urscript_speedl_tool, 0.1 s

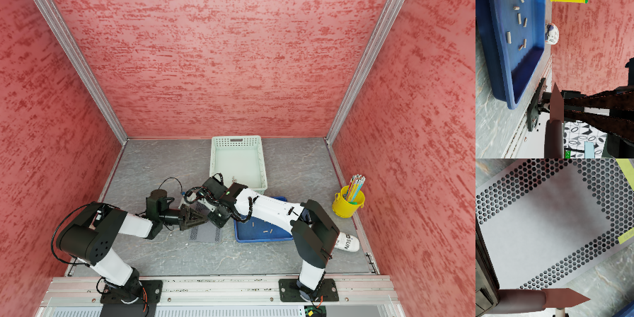R -75 791 364, -26 95 18, 57 0 82, 3. L -126 785 352, 99 14 -4, 14 -99 1, 10. Camera 888, 0 77 64, 100 0 0

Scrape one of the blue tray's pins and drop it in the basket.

speedl(in_tool([0.000, 0.030, -0.029, -0.04, 0.01, 0.07]), a=5) # right
rq_move(255) # right
speedl(in_tool([0.019, -0.005, 0.000, 0.04, 0.11, 0.03]), a=5) # left
rq_move(255) # left
